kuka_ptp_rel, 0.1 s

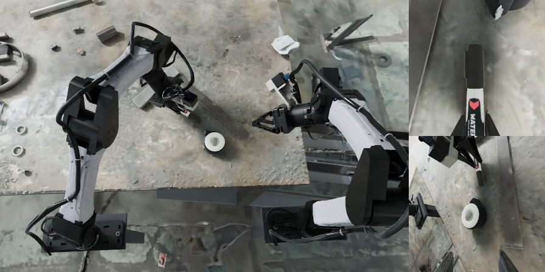R joints -4 88 51 -46 -55 -27, 272 -181 124, 13 81 -57, 52 -54 -66, 43. L joints -24 140 112 -70 30 103, 367 43 18, -30 -40 -86, -82 57 2, 17. Camera -35 -13 881, 34 -2 -94, -4 -100 1

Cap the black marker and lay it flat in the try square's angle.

R: PTP_REL {A1 -0.03, A2 0.03, A3 0.09, A4 -0.28, A5 -0.09, A6 -0.28}
R: GRIP(43.7)
L: GRIP(3.8)
